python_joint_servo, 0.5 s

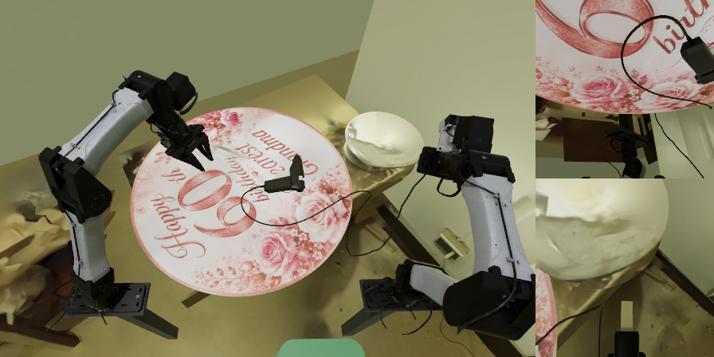R joints -14 60 62 -51 -2 3, 281 -463 483, 64 -12 -76, -25 -96 -7, 12. L joints -30 117 123 -93 32 -87, 292 128 479, -22 -48 -85, 84 -53 9, 36. Camera -198 -29 1120, 56 -1 -83, -2 -100 0
right.servo_j([-0.244, 1.049, 1.074, -0.897, -0.039, 0.049])
right.gripper.move(0.012)
left.servo_j([-0.528, 2.037, 2.149, -1.623, 0.558, -1.526])
left.gripper.move(0.036)

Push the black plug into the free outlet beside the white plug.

right.servo_j([-0.633, 1.339, 1.126, -0.846, 0.016, 0.072])
right.gripper.move(0.000)
left.servo_j([-0.530, 2.038, 2.151, -1.633, 0.557, -1.528])
